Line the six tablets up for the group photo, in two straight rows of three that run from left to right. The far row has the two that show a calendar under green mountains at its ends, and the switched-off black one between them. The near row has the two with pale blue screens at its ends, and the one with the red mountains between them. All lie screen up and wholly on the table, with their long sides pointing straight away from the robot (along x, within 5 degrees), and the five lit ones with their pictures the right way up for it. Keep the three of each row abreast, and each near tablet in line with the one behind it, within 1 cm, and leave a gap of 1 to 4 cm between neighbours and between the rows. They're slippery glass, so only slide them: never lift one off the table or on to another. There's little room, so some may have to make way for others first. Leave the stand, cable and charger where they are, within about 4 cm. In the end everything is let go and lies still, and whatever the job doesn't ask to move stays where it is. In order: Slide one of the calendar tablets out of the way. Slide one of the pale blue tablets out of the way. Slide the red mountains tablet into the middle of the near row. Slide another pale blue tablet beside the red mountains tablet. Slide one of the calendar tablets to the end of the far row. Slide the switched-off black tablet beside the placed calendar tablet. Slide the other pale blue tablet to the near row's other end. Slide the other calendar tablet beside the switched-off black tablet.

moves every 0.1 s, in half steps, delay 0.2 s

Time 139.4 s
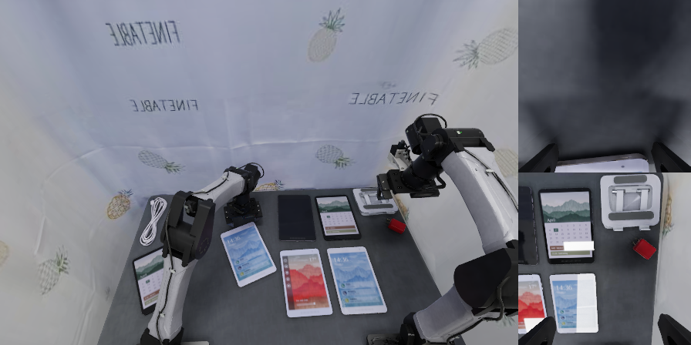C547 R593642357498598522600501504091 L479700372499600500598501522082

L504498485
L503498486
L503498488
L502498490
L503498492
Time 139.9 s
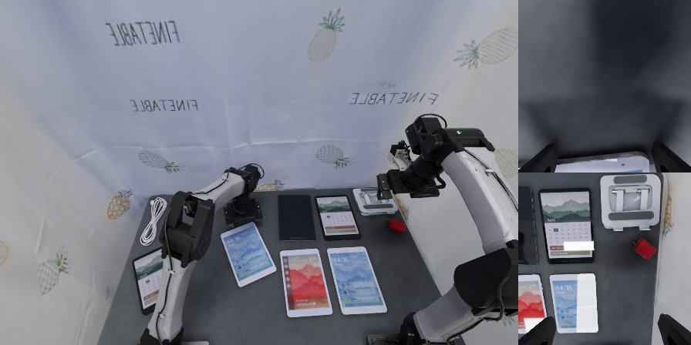C547 R593642357498598522600501504091 L479700371500600500597500522082

L502498490
L503498492
L503498492
L501498493
L503498492
L502498490
L502498490
L500498491
L500482491
L500468489
L500450489
L500434489
L487428501498494501500
L476430510500486500500
L459462526502476499500
L444492537502468499500
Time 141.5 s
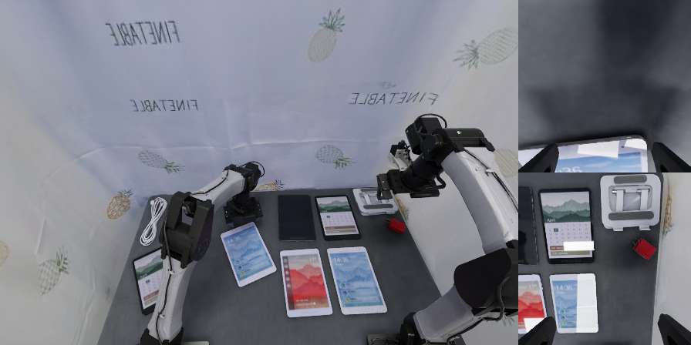C547 R593642357498598522600501504091 L480695370499600499597501523082

L442502538502468499500
L454506535502474499500
L481516512502486499500
L500522496502494499500
L503528488
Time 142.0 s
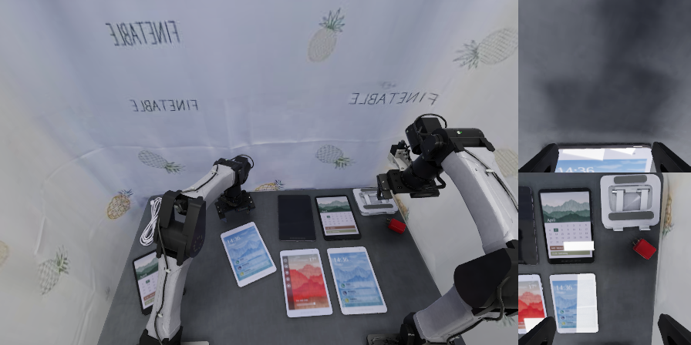C547 R593642357498598522600501504091 L473693374500600500593500536082

L502524490
L507508501506498498500
L509500507507498497500
L506496504507498497500
L504498500507498497500
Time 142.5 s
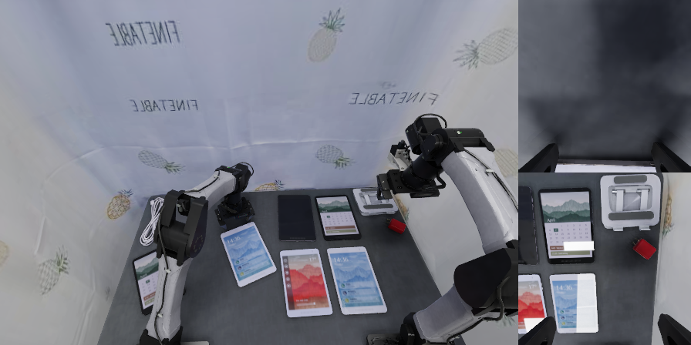C547 R593642357498598522600501504091 L472699371499600497593503537082

L504498500506498498500
L505498496
L502498495
L502498495
L501498493
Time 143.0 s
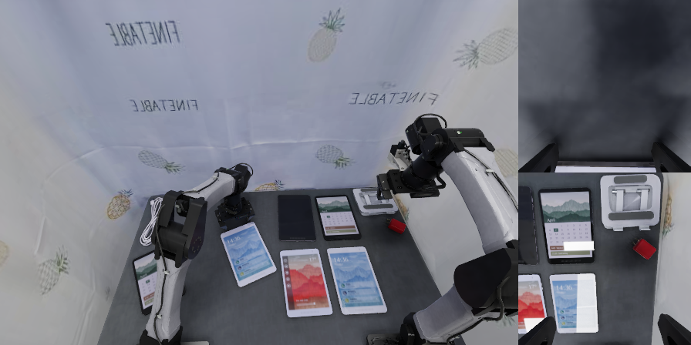C547 R593642357498598522600501504091 L472700371500600499592501538082

L500498491
L500498491
L499498494
L499498494
L499498494
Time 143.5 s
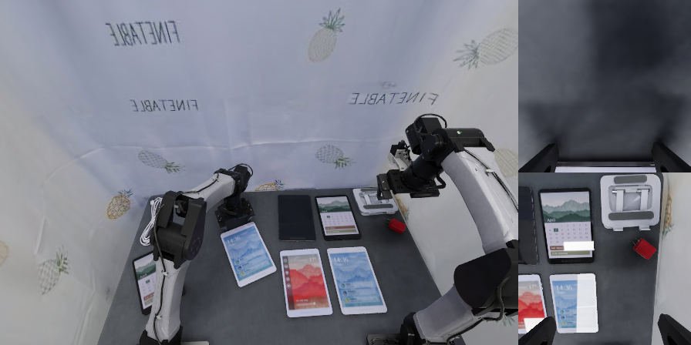C547 R593642357498598522600501504091 L472700370500600501592500539082

L499498494
L499498494
L499498494
L499498494
L499498494
L500498496
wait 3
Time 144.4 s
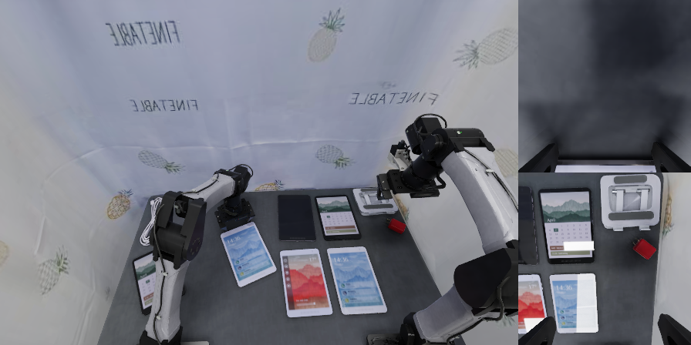C547 R593642357498598522600501504091 L472700370500600500592500539082

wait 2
L500498496
L501498493
L507498486500502500500
L510498483500504500500
L517498479500508500500
L522498482502510499500
L527498477502514499500
L530498474504518498500
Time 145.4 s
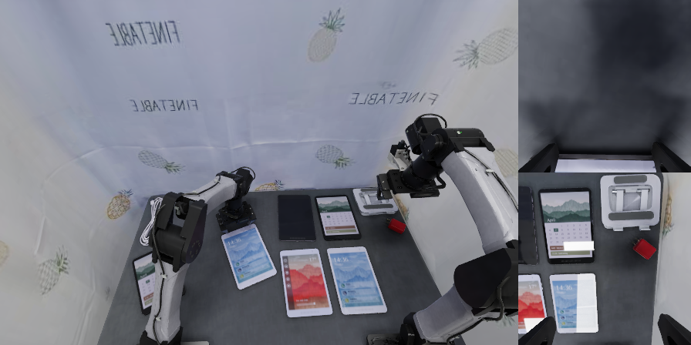C547 R593642357498598522600501504091 L474699366499600499593501536082

L529500476504518498500
L527500482504518498500
L520500491505516496500
L515500495505514496500
L512498502505512496500
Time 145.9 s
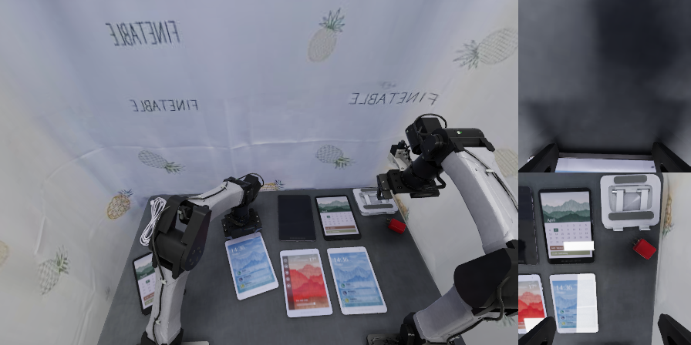C547 R593642357498598521600501504091 L479699359498600498596502528082

L512498503504510498500
L509498507504508498500
L508498508504506498500
L504498509504504498500
L502498510504504498500
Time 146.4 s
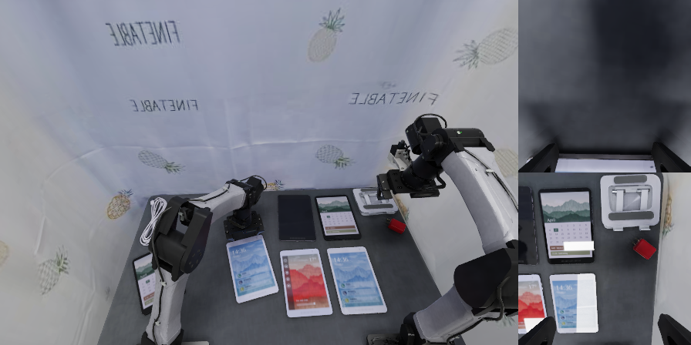C547 R593642357498598521600501504091 L480699357499600498597502524082

L502498510504504498500
L502498510504504498500
L502498510504504498500
L502498510504504498500
L502498510
L502498510
L502498510
L502498510
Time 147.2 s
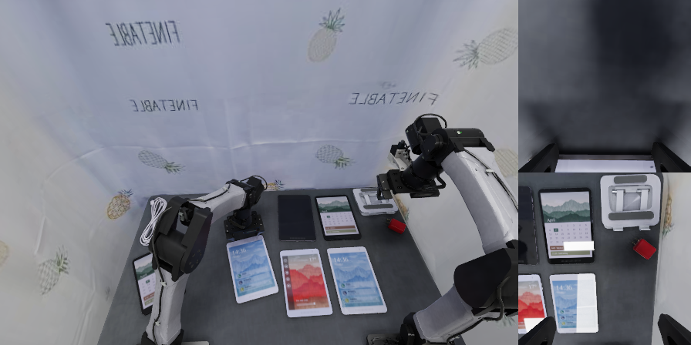C547 R593642357498598521600501504091 L481699357499600498598502522082

L501498508
L504498505504502498500
L507498501
L513498494504506498500
L520498485504508498500
L526498474502514499500
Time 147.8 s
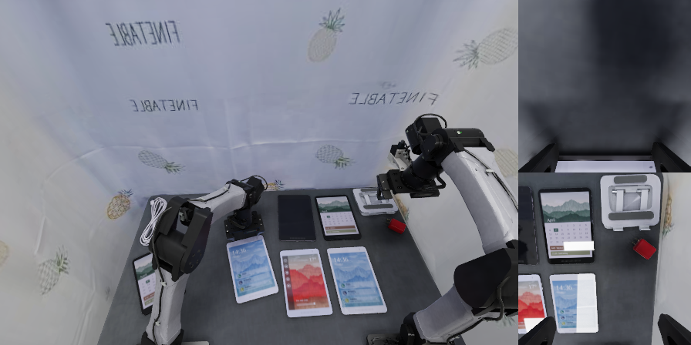C547 R593642357498598521600501504091 L481699358499600499598501521082

L530498468502518499500
L528500464502518499500
L524500465502520499500
L520498472500516500500
L516498478500514500500
